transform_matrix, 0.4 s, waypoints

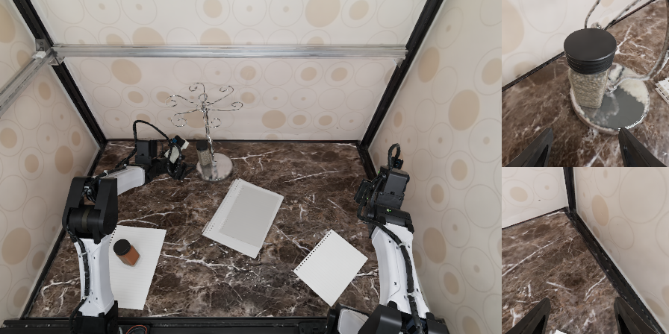R 333 -441 222, 70 -39 -60, -49 -87 0, 65. L 568 164 78, 60 -61 -52, -71 -70 1, 68. Camera -124 -57 886, 64 -2 -77, -1 -100 1
right matrix: 0.518 -0.491 0.700 0.333 -0.295 -0.871 -0.393 -0.441 0.803 -0.003 -0.596 0.222; gripper: 0.065
left matrix: 0.367 -0.714 0.597 0.568 -0.365 -0.700 -0.613 0.164 0.856 0.007 -0.518 0.078; gripper: 0.068

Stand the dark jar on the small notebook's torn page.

right matrix: 0.519 -0.491 0.700 0.332 -0.295 -0.871 -0.393 -0.441 0.802 -0.003 -0.597 0.222; gripper: 0.066
left matrix: 0.372 -0.714 0.593 0.617 -0.367 -0.700 -0.612 0.111 0.853 0.010 -0.522 0.078
